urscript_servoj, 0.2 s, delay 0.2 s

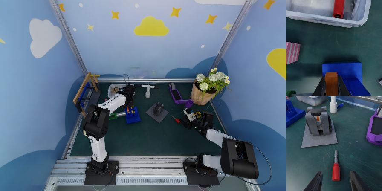R joints -9 73 21 11 -41 -30, 307 -242 89, 68 56 -48, 64 -77 0, 43. L joints -22 109 83 -42 -16 -33, 426 183 99, 45 12 -89, 25 -97 -1, 18. Camera -142 54 870, 65 0 -76, 0 -100 0
servoj([-0.1639, 1.2764, 0.3717, 0.1939, -0.7208, -0.5166]) # right
rq_move(137) # right
servoj([-0.3869, 1.9056, 1.4448, -0.7275, -0.2826, -0.5835]) # left
rq_move(205) # left

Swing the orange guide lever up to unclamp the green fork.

rq_move(140) # right
servoj([-0.5068, 1.6423, 1.1006, -0.3613, -0.5320, -0.5746]) # left
rq_move(215) # left
